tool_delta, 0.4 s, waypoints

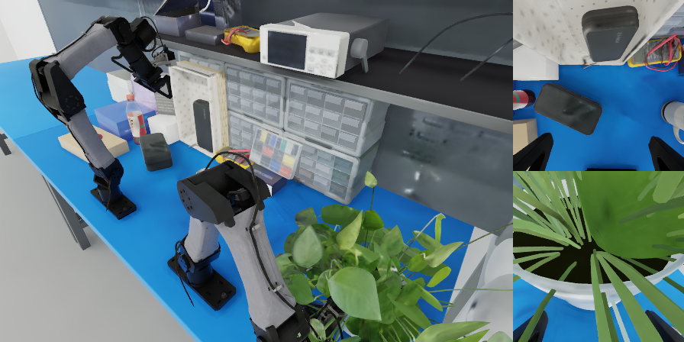R 175 613 314, 75 41 52, 59 -3 -81, 92. L -333 353 996, 32 89 33, 73 -1 -69, 92. Camera 663, 0 57 82, 100 0 0

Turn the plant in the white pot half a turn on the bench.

R502496500502501503499 L500500500
